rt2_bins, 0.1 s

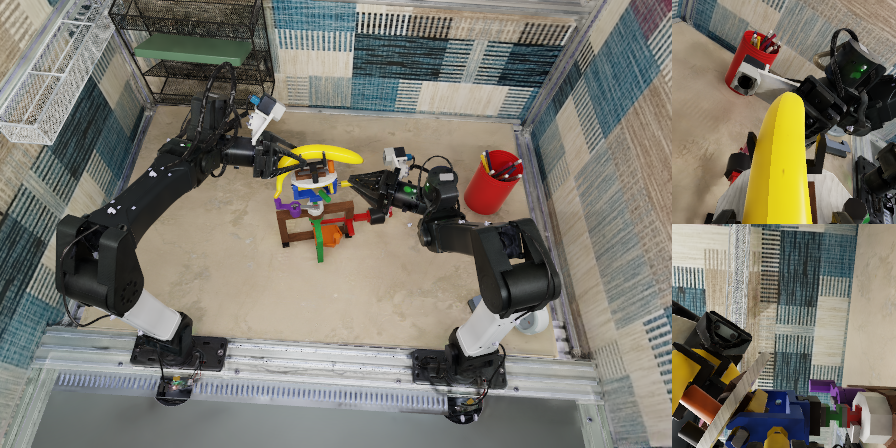R 335 -54 218, 26 97 1, 4 0 -100, 12. L 334 63 292, 12 -97 -23, -84 -22 50, 43. Camera -184 -28 946, 49 1 -87, 6 -100 2

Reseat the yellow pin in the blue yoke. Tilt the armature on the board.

0 128 130 128 128 128 128 255 128 128 128 128 128 128 255
